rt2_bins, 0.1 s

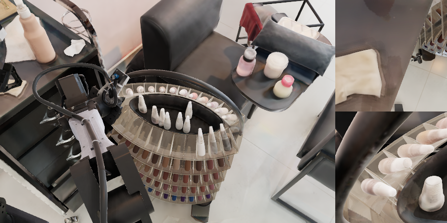R 423 67 822, 81 -11 -58, -27 -94 -19, 17. L 278 281 996, 45 1 -89, 2 -100 0, 92. Camera 6 -242 1522, 51 19 -84, 35 -94 0

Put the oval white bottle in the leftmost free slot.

0 130 130 123 120 122 127 221 128 128 128 128 128 128 0
